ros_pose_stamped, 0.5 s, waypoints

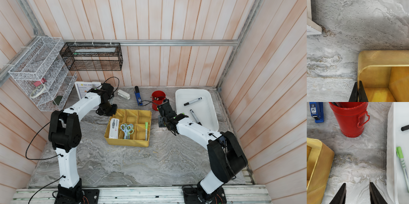R 374 -138 115, 63 4 -77, 7 -100 0, 37. L 439 199 73, 19 -3 -98, -9 -100 1, 3. Camera -124 -59 878, 64 -1 -77, -1 -100 0
right_pose: {position: {x: 0.3741, y: -0.1379, z: 0.1149}, orientation: {x: -0.941, y: -0.035, z: -0.336, w: 0.011}}
right_gripper: {position: 0.0366}
left_pose: {position: {x: 0.4392, y: 0.1988, z: 0.0733}, orientation: {x: 0.994, y: -0.045, z: 0.097, w: 0.009}}
left_gripper: {position: 0.0028}

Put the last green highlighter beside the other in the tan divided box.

right_pose: {position: {x: 0.4513, y: -0.2748, z: 0.0803}, orientation: {x: -0.990, y: -0.068, z: -0.096, w: 0.079}}
right_gripper: {position: 0.0415}
left_pose: {position: {x: 0.4335, y: 0.1999, z: 0.0694}, orientation: {x: 0.995, y: -0.051, z: 0.086, w: 0.002}}
left_gripper: {position: 0.0000}
